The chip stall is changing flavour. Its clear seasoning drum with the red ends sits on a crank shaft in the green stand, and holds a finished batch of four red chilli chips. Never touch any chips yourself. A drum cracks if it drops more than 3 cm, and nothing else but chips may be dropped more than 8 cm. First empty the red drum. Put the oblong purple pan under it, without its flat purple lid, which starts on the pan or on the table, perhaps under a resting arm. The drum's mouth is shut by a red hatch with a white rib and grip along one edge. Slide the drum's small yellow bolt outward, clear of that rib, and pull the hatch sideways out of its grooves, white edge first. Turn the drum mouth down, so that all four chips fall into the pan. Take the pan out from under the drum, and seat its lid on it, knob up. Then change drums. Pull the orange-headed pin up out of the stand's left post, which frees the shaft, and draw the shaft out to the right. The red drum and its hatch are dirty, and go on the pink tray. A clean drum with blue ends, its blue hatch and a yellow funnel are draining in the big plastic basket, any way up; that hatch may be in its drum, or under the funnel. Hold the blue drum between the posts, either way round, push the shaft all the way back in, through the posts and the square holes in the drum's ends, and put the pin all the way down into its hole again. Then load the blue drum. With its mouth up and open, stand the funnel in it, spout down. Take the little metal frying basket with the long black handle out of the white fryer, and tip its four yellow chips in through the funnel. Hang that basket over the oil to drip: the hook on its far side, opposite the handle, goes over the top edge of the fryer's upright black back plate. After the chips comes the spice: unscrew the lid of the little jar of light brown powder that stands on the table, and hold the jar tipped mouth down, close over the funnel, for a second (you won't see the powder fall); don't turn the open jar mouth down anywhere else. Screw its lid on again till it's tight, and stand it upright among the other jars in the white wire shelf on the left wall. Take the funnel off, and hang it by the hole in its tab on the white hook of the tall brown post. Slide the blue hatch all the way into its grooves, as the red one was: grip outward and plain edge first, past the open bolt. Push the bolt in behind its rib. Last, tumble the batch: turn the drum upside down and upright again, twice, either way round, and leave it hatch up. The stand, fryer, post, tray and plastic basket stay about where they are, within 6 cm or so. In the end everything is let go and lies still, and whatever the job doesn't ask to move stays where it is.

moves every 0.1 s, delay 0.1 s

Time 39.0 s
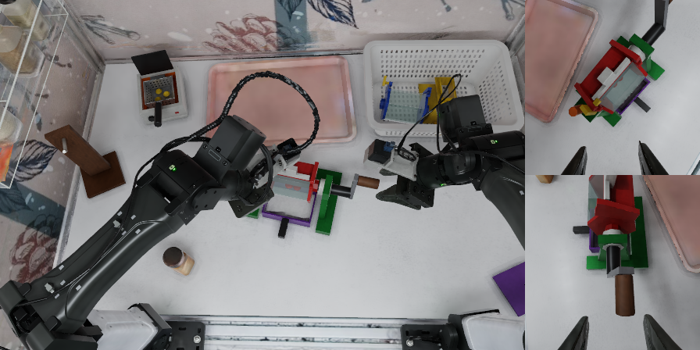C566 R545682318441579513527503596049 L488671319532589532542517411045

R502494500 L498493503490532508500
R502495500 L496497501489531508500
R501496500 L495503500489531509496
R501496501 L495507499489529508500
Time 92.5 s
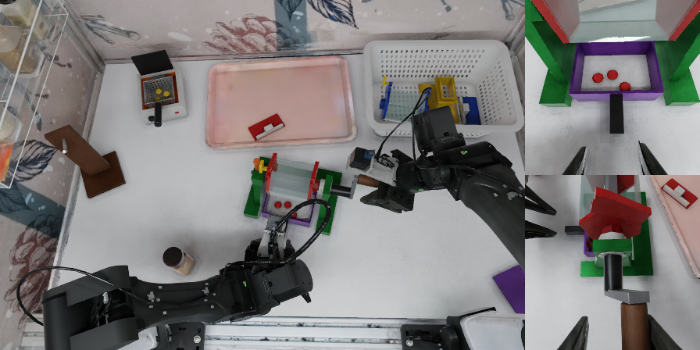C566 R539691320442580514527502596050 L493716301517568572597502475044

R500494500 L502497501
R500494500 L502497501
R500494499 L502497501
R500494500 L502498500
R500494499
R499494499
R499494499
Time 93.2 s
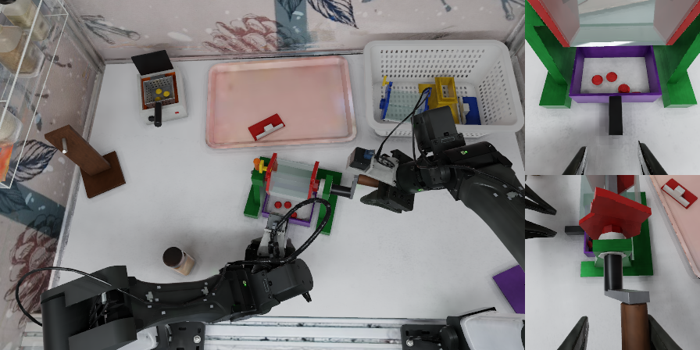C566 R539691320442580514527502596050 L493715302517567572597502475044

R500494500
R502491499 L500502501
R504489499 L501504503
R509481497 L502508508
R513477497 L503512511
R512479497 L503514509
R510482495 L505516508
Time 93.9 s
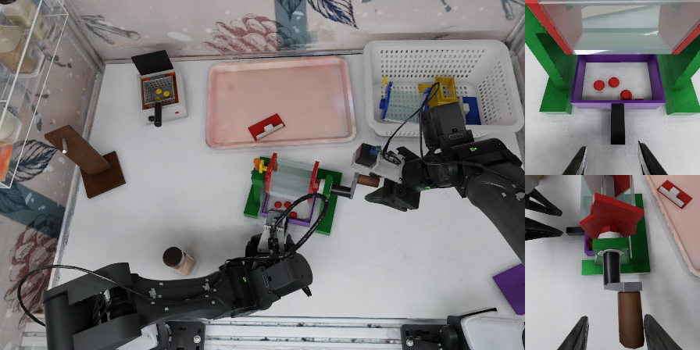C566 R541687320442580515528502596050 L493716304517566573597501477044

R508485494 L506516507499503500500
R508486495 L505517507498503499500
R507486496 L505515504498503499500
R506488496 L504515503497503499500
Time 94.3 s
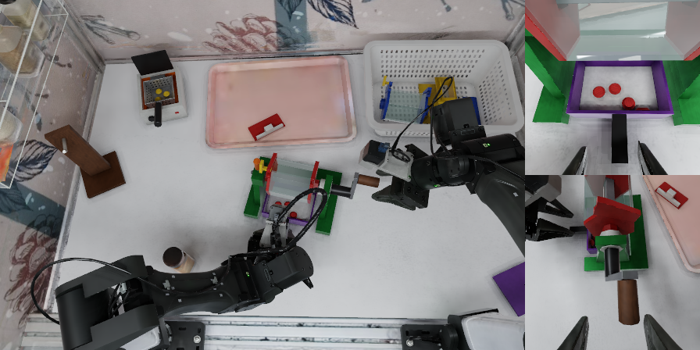C566 R543684319442580515528503596050 L494718308516565574597502477044

R505490497 L503517502497503500500
R504490498 L502518502497503501500
R503491499 L502517500497503501500
R502492499503498500500 L502515499497503501500
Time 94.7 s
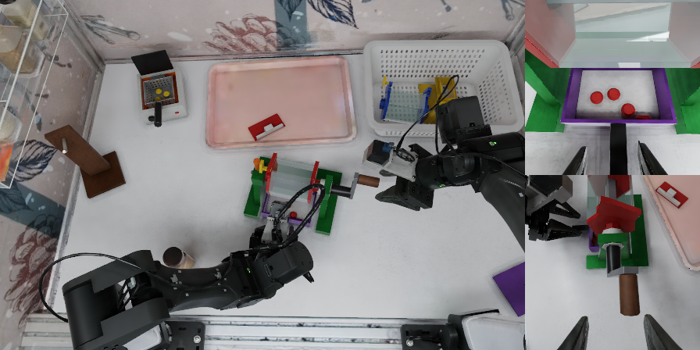C566 R544683318442580514528504596050 L495719310517565574597501477044

R502493499 L502514499497502500500
R502493500 L501514498497502500500
R502493500 L501513497496502500500
R502493501 L501512496496502500500
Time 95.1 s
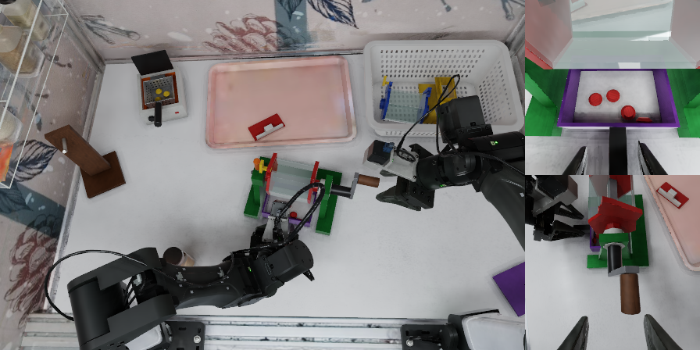C566 R545682318442580514527503596050 L495720311517565574597501476044

R502494501 L501512496496502501500
R502494501 L500512496497502501500
R501494501 L501511496497502501500
R501494500 L501511496497502501500
R502494500 L501511496497502501500
R501494501 L500511496497502501500
R501494500 L500511496497502501500
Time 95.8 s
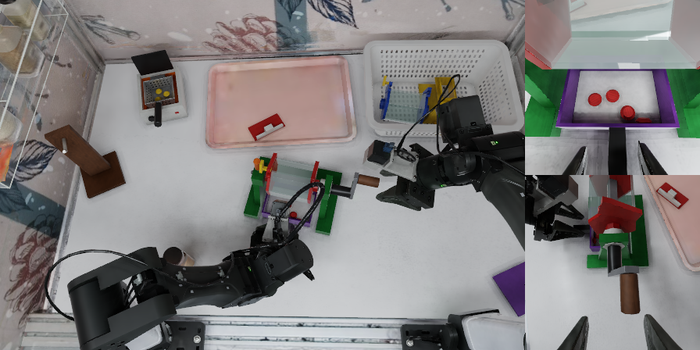C566 R545682318442580514527503596050 L496720311517565574597501476044

R501494501 L500510496497502501500
R501494500 L501508496497502500500
R501494501 L500508497497502500500
R501494500 L500508497
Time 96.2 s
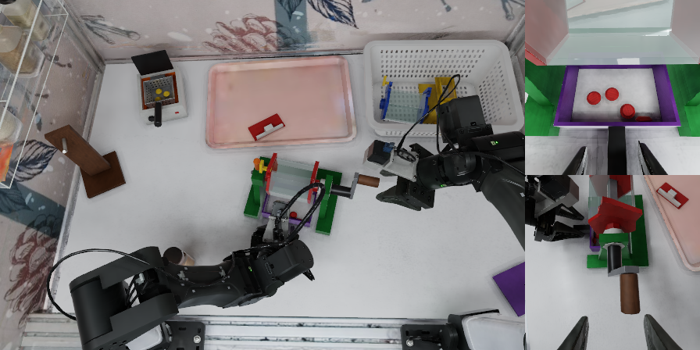C566 R545682318442580514527503596050 L496721310518566573597501476044

R501494501 L500508497
R501494501 L500508497
R502494500 L500508497
R502494501 L500508497
R501494501 L499508497
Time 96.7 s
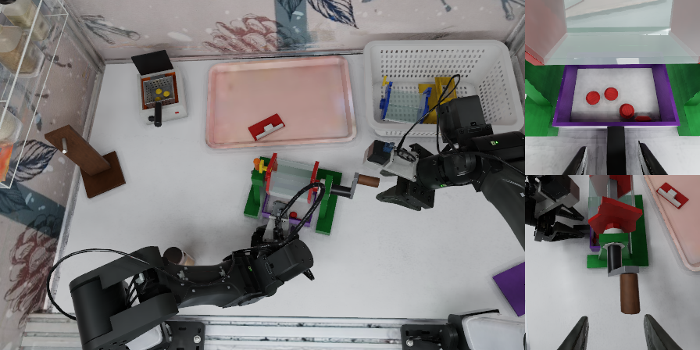C566 R545682318442580514527503596050 L496721310518566573597501475044

R501494501 L499507497
R501494501 L498505498
R501494500 L498504498
R502494501 L497504498
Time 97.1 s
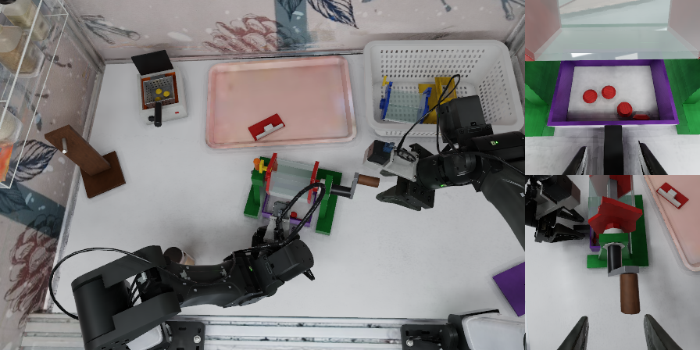C566 R545682318442580514527503596050 L496722310519567572597500475044

R501494500 L497504498
R501495500 L497504498
R501496500 L497504498
R501496500 L497504498
R501496500 L497504498
R501496500 L498503499
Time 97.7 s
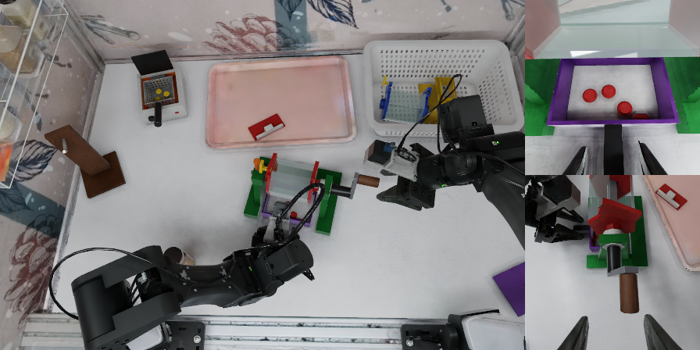C566 R545682318442580514527503596050 L496722310519567572597500474044

R501496500 L499502499
R501496500
R501497501
hold
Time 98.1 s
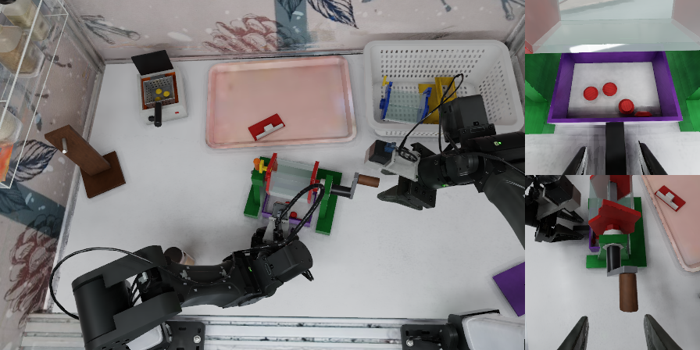C566 R545681318442580515526501596050 L496723310519567572597501474044

hold
hold
hold
R503501498499503500500 L500500500500500500460
R506501496498505500500 L500500500500500500460
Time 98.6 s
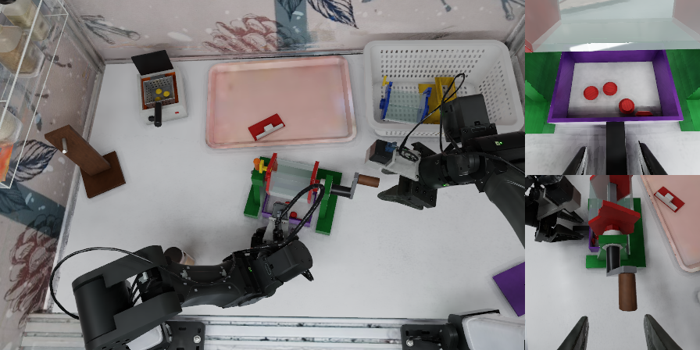C566 R545680318442580515526501596050 L496723310519567572597501474034

R515502492497511500500 L500500500500500500477
R523506486495517499500 L500500500500499500485
R531511481492523498500 L500500500500499500485
R534513480491526498500 L500500500501500500485
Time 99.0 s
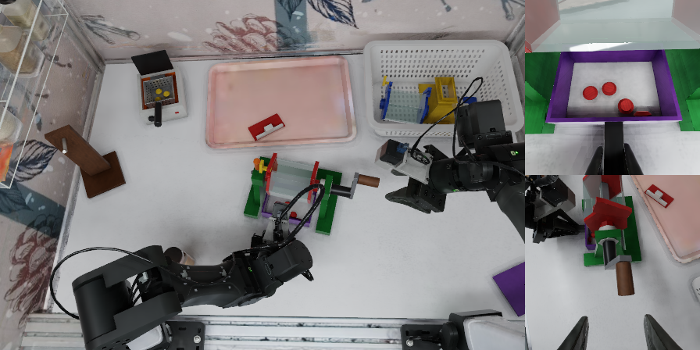C566 R550679316443579522536500593050 L496723310519567571597501474016

R537515481490528497500
R538517480489529496500
R539518480489529496500 L499498498
R539520479489529496500 L499496496
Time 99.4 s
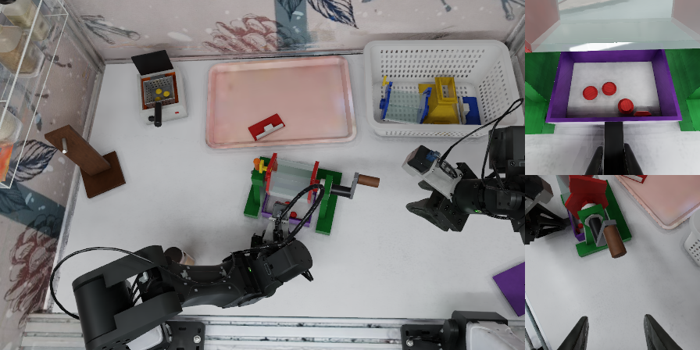C566 R560679310450580533559504581050 L496723310519567572596501474016

R539522478489529496500 L496494489
R538523477488529497500 L494491482
R538525477488528497500 L491489470
R538526477488528497500 L489488464
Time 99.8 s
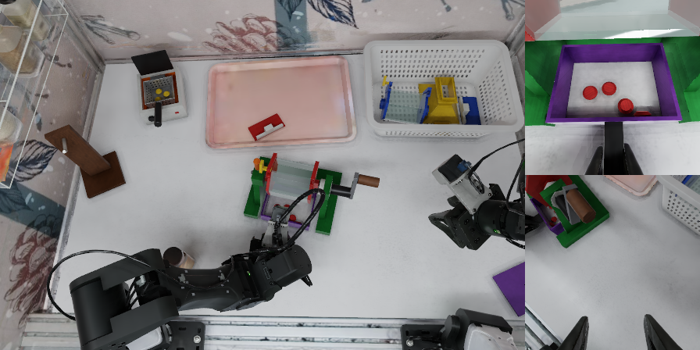C566 R572682304462583541580507560050 L495723306519568571596501473016

R538528477489528497500 L488486463501497500490
R537528476489528497500 L486485465502495500490
R537528476489528498500 L485483467503494500490
R537527476489527498500 L483480468504494499490
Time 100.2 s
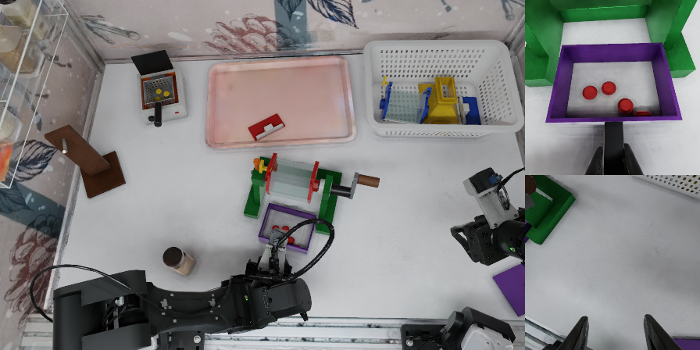C566 R582686298474586544592509537050 L494722294521570568595501470016

R537527476489527498500 L482474471505494499490
R537527476490527498500 L483469473505493498490
R536527476490527498500 L488464476507494498490
R537526476490526498500 L496461479507494497490
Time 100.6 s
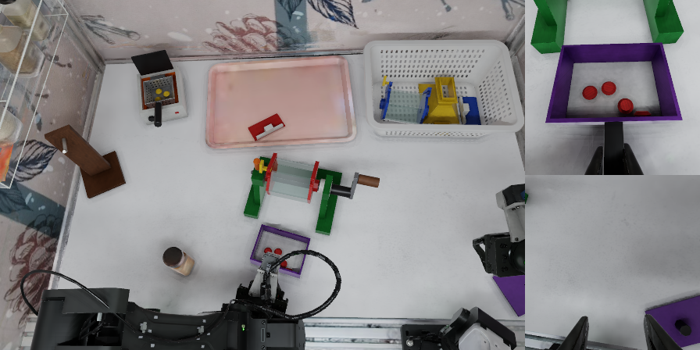C566 R595692291490589544599509505050 L489720280519573566595503469016

R536525477491525497505 L513461487507499496490
R537525478491525497505 L526464495506502496490
R527521484492519498500 L524470502507503497490
R524519486493516498500 L531475506507506498490
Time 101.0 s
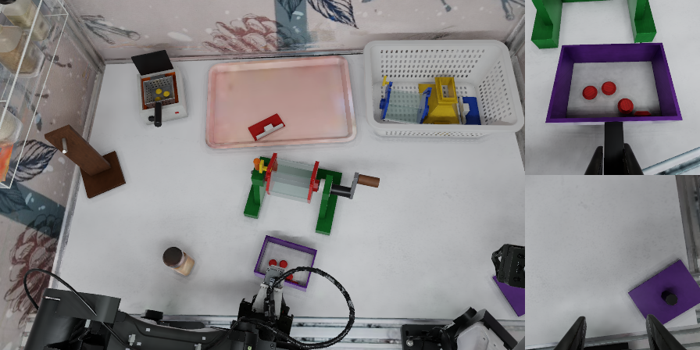C566 R605697284502592540597507479054 L493713273522573565595499468016

R523518487494516498500 L536478509507509500490
R525520484493518498500 L546477510507512499490
R520518487494515499500 L542477509506510497490
R521517487494515499500 L544478509505511496490
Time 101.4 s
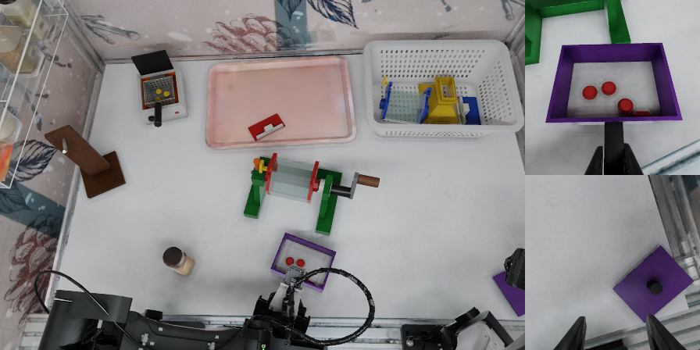C566 R611700281509593536593505464054 L502711273526572564591503460016

R522518486494516499500 L547480509504512496490
R525519483493518499500 L554480510504513496490
R519517486494514499500 L546479508504510494490
R517519489495512498500 L548480506504511493490
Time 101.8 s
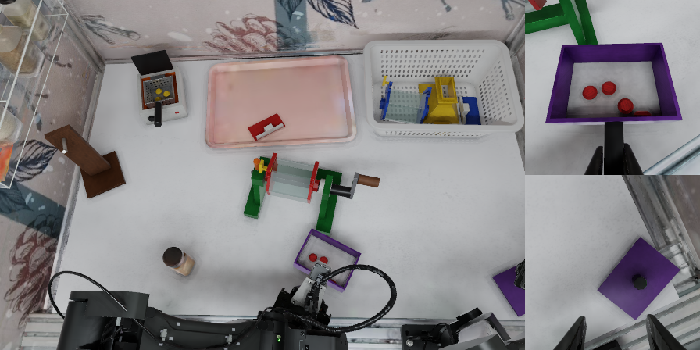C566 R617702277513594531587504451054 L513711275532572561586504450016

R516522492495511498500 L551483507503511493490
R517525492495511499500 L558485509503512493490
R514521493495510499500 L549483508503510492490
R512520495496507498500 L549484507503511491490
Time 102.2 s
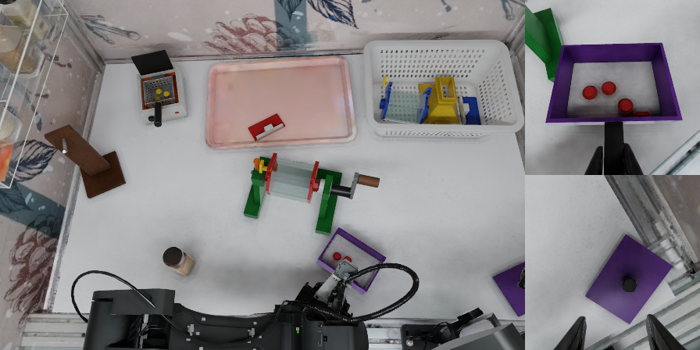C566 R621707276516595528583503444054 L524713276538573557580505440016

R508521497497505498500 L551486508504511491490
R506518497497504498500 L549486508504509491490
R504515497497503499500 L545491508504508490490
R504511496497503499500 L538492506503507489490
